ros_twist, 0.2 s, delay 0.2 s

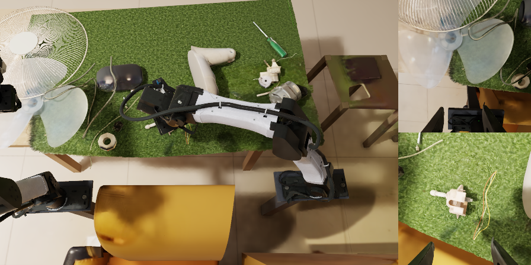R 204 34 125, 31 15 -94, 42 -91 -1, 61. L 221 461 232, 24 1 -97, 4 -100 0, 41. Camera -168 -25 1036, 34 -2 -94, -5 -100 1

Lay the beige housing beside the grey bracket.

right_twist: {linear: {x: 0.021, y: 0.012, z: -0.059}, angular: {x: 0.02, y: 0.00, z: 0.00}}
right_gripper: {position: 0.062}
left_twist: {linear: {x: 0.001, y: -0.002, z: -0.006}, angular: {x: -0.02, y: 0.03, z: -0.01}}
left_gripper: {position: 0.041}
